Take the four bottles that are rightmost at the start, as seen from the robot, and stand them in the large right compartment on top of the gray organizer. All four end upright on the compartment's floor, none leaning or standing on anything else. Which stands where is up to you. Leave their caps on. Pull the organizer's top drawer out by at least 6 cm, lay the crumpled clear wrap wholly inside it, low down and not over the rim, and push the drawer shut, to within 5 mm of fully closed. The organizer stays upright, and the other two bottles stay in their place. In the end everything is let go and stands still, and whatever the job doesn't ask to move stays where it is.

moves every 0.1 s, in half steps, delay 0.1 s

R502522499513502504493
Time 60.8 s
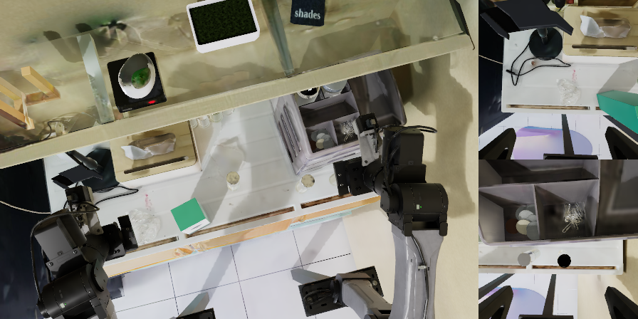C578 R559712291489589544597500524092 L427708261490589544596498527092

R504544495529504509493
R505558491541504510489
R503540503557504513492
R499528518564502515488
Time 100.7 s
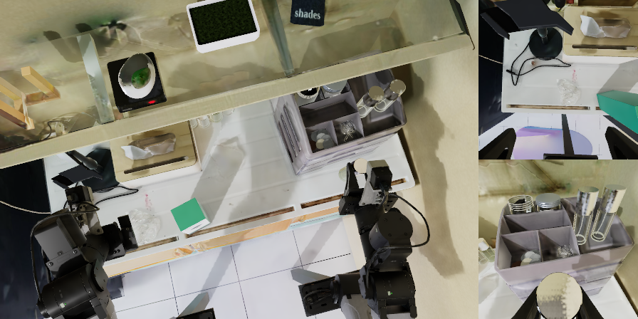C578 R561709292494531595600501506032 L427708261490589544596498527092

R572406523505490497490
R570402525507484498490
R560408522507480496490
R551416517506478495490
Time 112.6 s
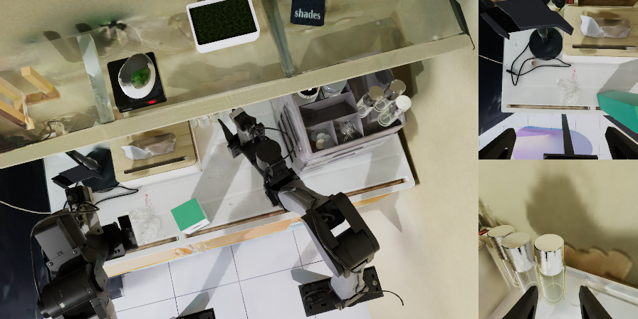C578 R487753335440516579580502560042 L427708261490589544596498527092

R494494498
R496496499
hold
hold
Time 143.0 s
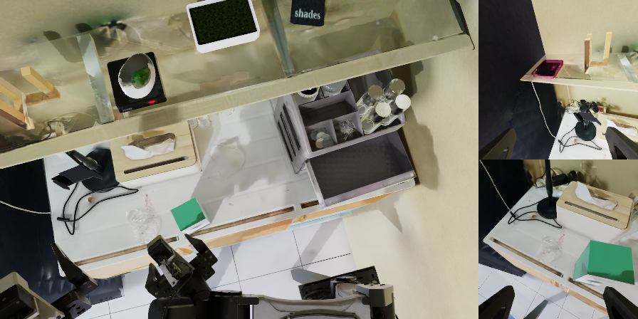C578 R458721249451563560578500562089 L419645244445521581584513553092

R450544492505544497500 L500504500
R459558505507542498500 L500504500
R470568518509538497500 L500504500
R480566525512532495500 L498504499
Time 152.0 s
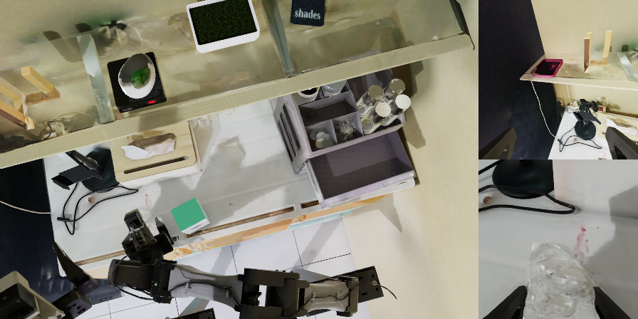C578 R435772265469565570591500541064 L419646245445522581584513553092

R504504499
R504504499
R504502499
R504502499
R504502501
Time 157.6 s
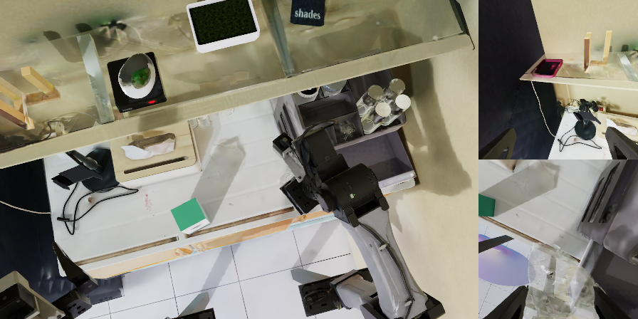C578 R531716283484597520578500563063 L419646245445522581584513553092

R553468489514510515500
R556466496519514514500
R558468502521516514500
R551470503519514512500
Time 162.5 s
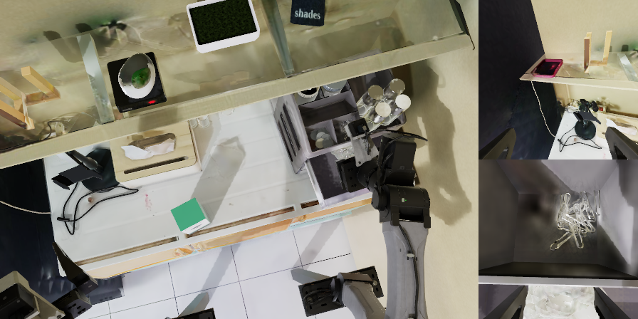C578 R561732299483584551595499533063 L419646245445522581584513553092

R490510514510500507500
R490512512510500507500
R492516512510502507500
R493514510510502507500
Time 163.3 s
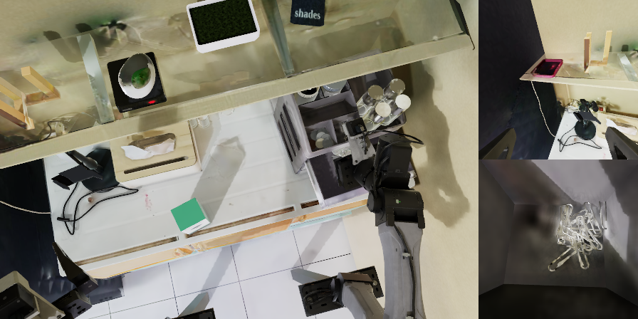C578 R560734302481580557594498533063 L419646245445522581584513553092

R497506497
R497506495
R497504497
hold
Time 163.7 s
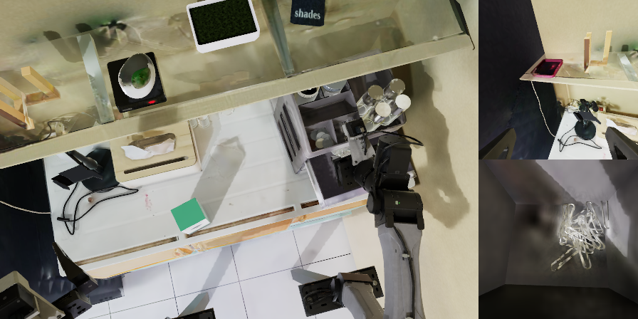C578 R559735302480579558594499533063 L419646245445522581584513553092

hold
hold
hold
hold
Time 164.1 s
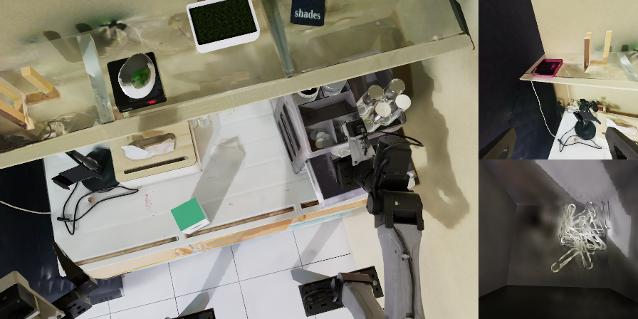C578 R559735302480579558595500532063 L419646245445522581584513553092

hold
R501502498500500500521
R501502498500500500521
R500500500500500500513
hold
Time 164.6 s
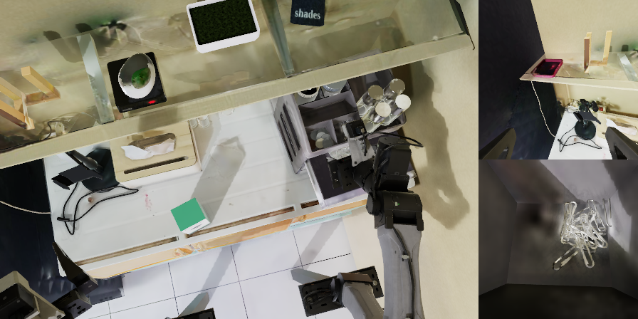C578 R559735302480579558595500532083 L419646245445522581584513553092

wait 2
R511480483497500497500
R521460464493502494500
R527448445490500493500
R526442435490498493500
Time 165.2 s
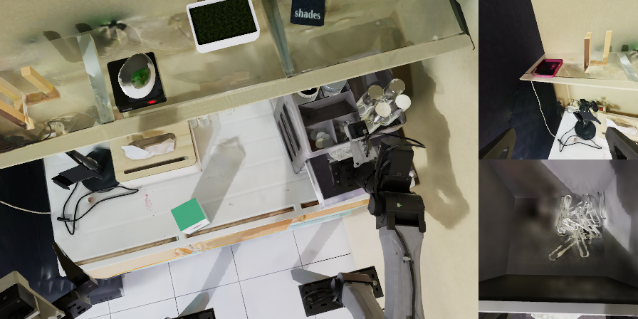C578 R560733300481579558595501531083 L419646245445522581584513553092

R524444426497498497500
R524446419504498501500
R524462411509498505486
R523478409512498508486
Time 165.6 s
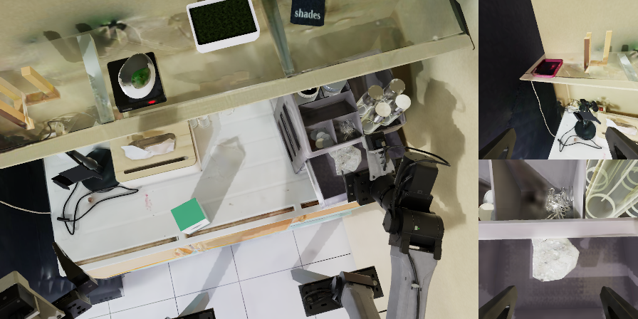C578 R566724291484578561596499527080 L419646245445522581584513553092

R520500412510496507467
R512524418506492508474
R500526444502488507487
R490536462506484508480
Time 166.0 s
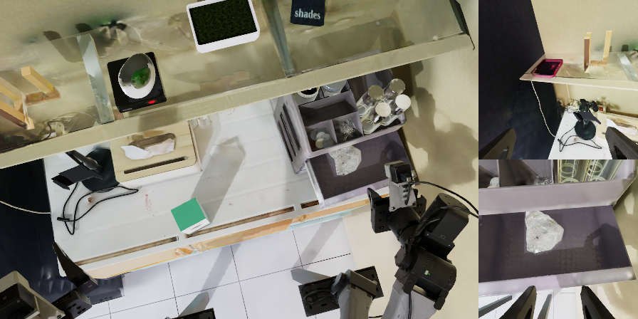C578 R573721279487570570598499519045 L419646245445522581584513553092

R485540475510484507480
R488546478511486505490
R489524488510488503500
R490514499512486501490
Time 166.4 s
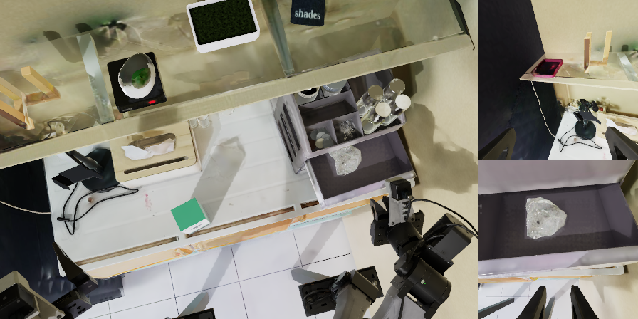C578 R573727274484567572598501521026 L419646245445522581584513553092

R490514505511488499490
R493520504510490501494
R494520505508492500500
R496516505510494501500
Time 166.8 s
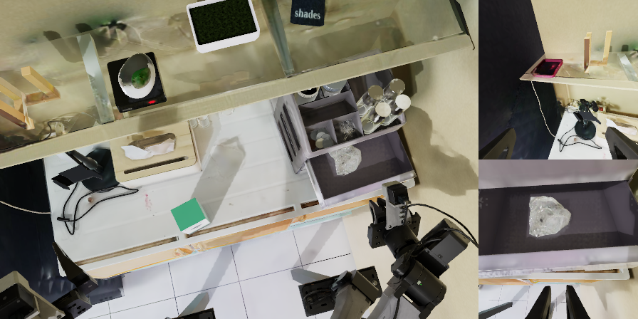C578 R572730274481564574597502524016 L419646245445522581584513553092

R494516505508494500500
R495514503508494500500
R497508503506494500500
R498504501504494499500
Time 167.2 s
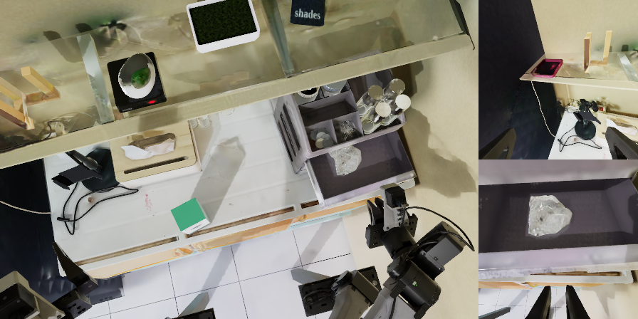C578 R572732274480561577597501524016 L419646245445522581584513553092

R498502501502494499500
R496504501
R496504501
R496504501
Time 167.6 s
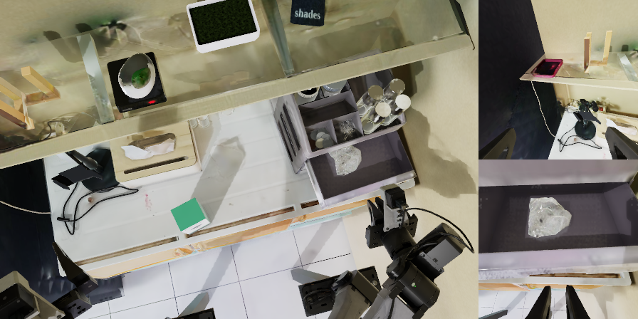C578 R572732275481560578597499525016 L419646245445522581584513553092

R496504499
R498504499
R498504499
R498504499
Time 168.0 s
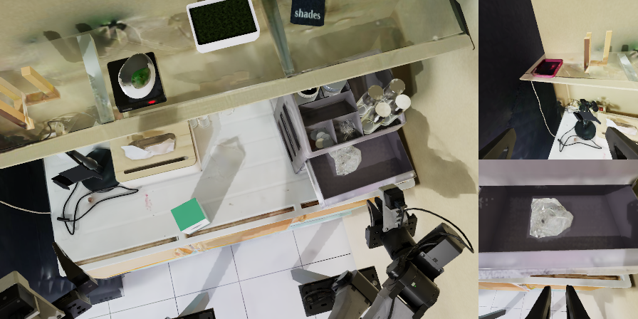C578 R572732275480559578596498527016 L419646245445522581584513553092

R500504500
hold
hold
hold
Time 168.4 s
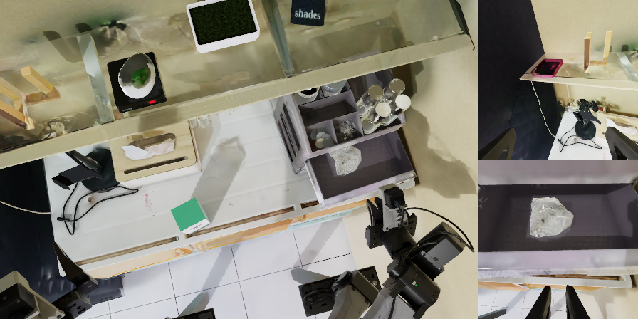C578 R572732275479559578596499527016 L419646245445522581584513553092

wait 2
R499502512502502501500
R498504527502504499500
R493506550506506500500
R497502568510510501500
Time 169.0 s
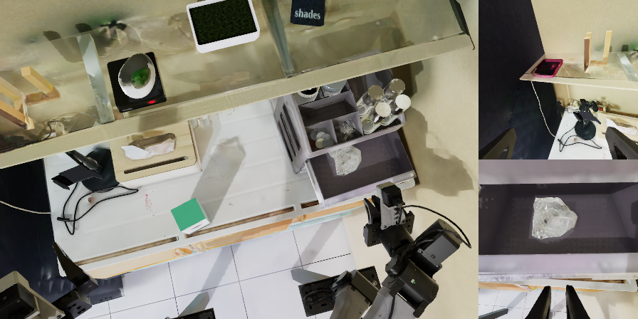C578 R570734277476559577596500529016 L419646245445522581584513553092

R499494581515514500500
R504486593518518501500
R504480599523518500500
R505476602525520501500
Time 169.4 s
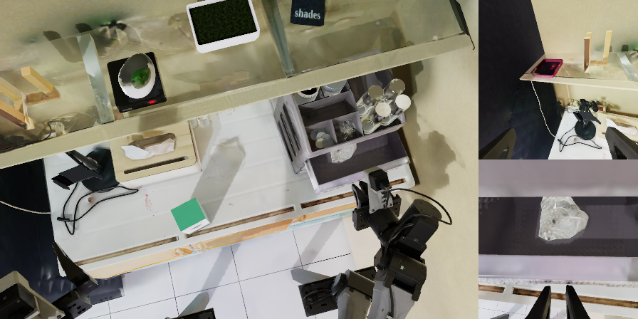C578 R564737286473557577595502532016 L419646245445522581584513553092

R515472577523520499500
R515466569523518499500
R515466563521516498500
R508448563524514497500
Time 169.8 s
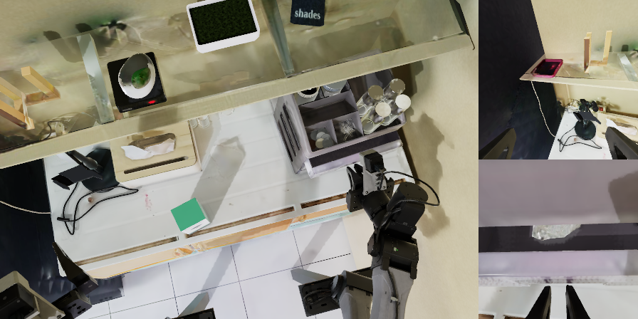C578 R563738296474554580596503529016 L419646245445522581584513553092

R509434561526512495500
R511440547523512494500
R512446537520510496500
R512452529518508497500
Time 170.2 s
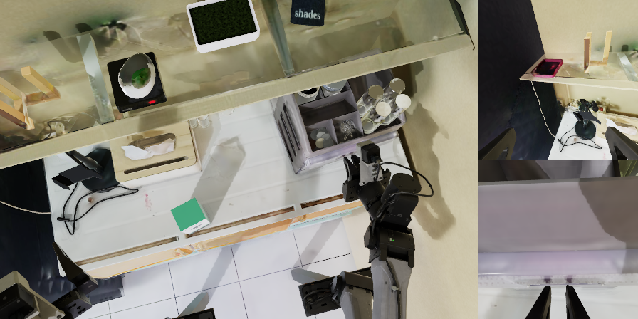C578 R562738301474552581596503528016 L419646245445522581584513553092

R511458526516506496500
R507464525513506498500
R506466523513506498500
R506464521513506498500
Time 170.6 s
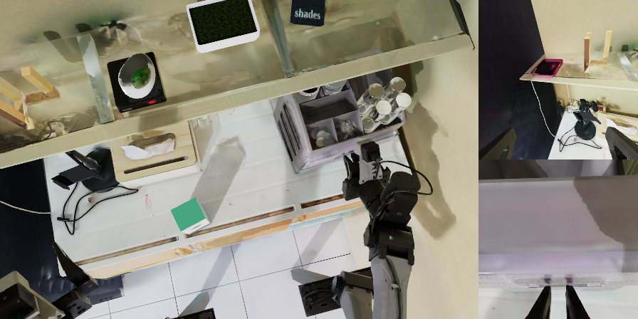C578 R562739302474552581596503528016 L419646245445522581584513553092

R509462519515506498500
R511462520515506498500
R509462519515506498500
R509462519513506498500
R509466517513506498500
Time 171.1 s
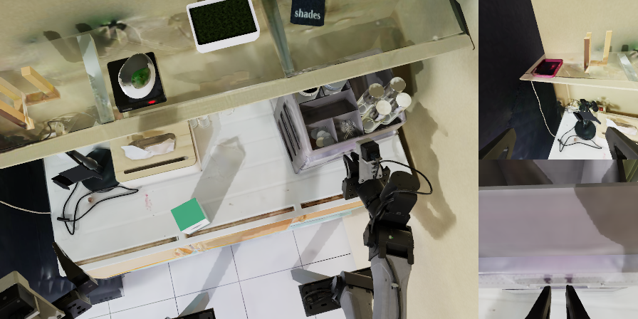C578 R561738303474551582596503528016 L419646245445522581584513553092

R508470515509504497500
R505476510507504498500
R502482507
R501494502
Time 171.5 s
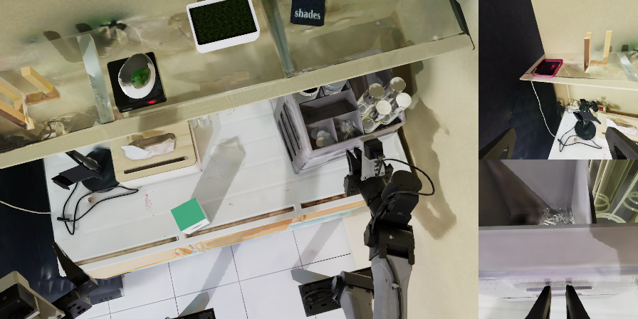C578 R562734305477547585597501526016 L419646245445522581584513553092

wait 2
R502514473496498501500
R501528448493494504500
R498528449491494503500
R498510437493492502538
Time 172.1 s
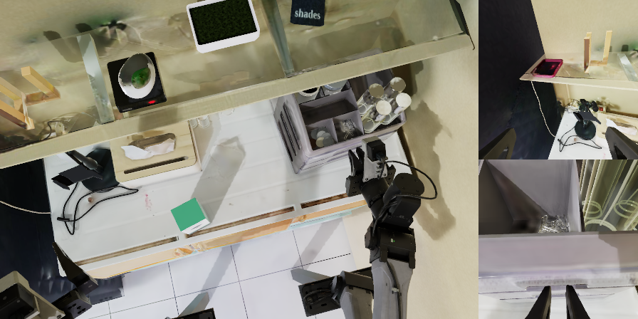C578 R564731303478545587597500525016 L419646245445522581584513553092

R497494432491490502538
R507484427492494500540
R508474431492494500539
R494492450489492501528
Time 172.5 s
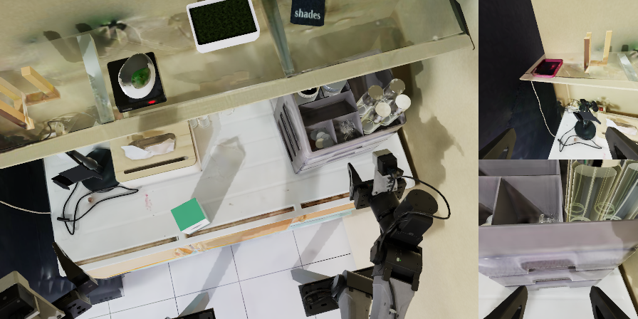C578 R567726296481543588597499522072 L419646245445522581584513553092

R485516464487490502510
R480532475486488504500
R482530478489490503500
R482524482491490502500
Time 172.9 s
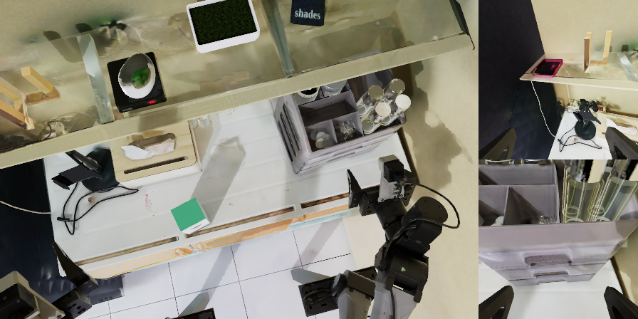C578 R568723293481544588598499522091 L419646245445522581584513553092

R484522483491490502500
R487520486493492502500
R490516491495494503500
R495512494
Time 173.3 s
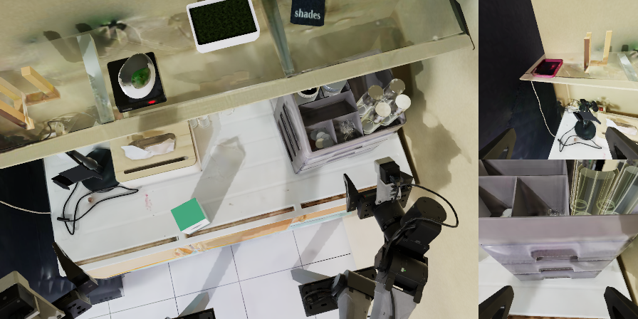C578 R566725291477546586597500526091 L419646245445522581584513553092

R499510498
R502510499
R502508499
R502508501
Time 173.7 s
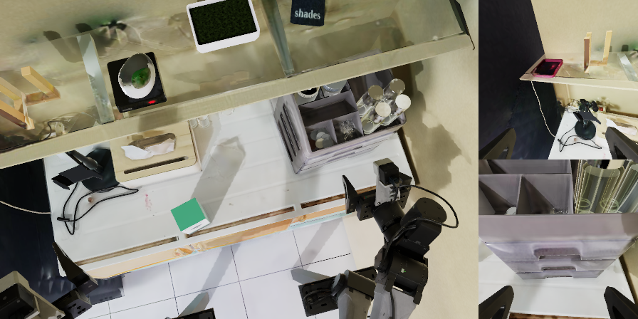C578 R566725291476546585596500527091 L419646245445522581584513553092

R500506500
hold
hold
hold
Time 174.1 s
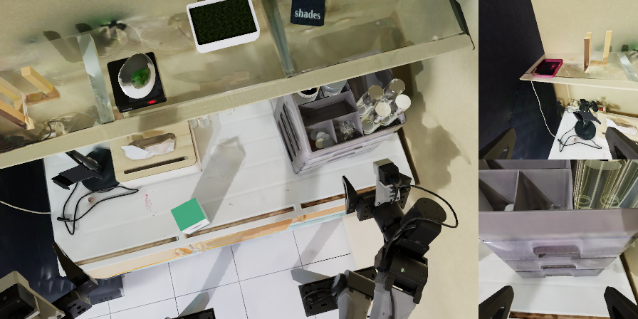C578 R566726290476547585596501527091 L419646245445522581584513553092

hold
hold
hold
hold
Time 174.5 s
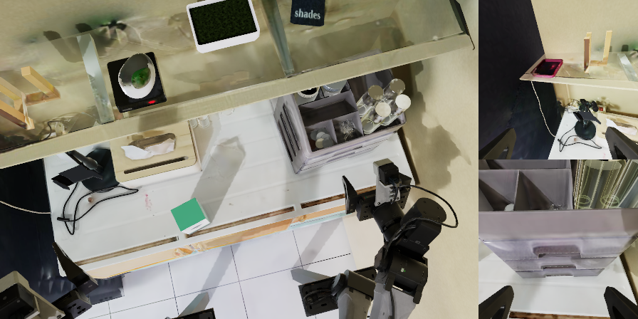C578 R566726290476547585596501527091 L419646245445522581584513553092

hold
hold
hold
hold
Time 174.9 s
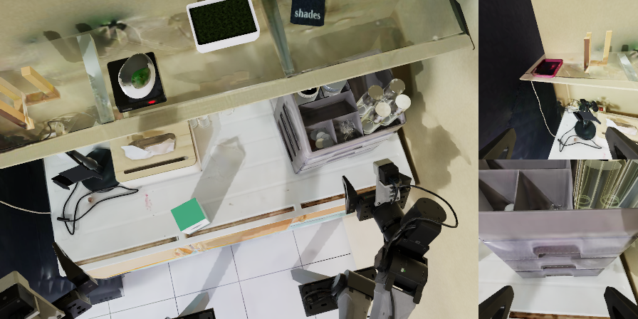C578 R566726290476547585596501527091 L419646245445522581584513553092

hold
hold
hold
hold
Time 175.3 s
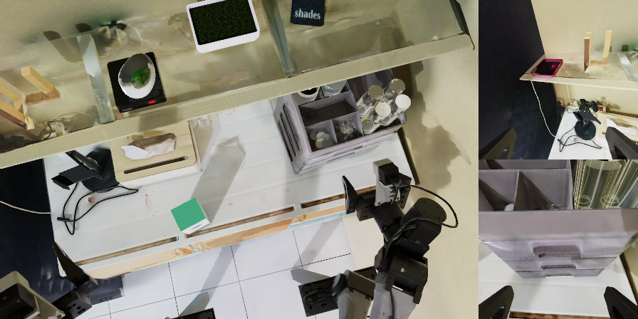C578 R566726290476547585596501527091 L419646245445522581584513553092

done
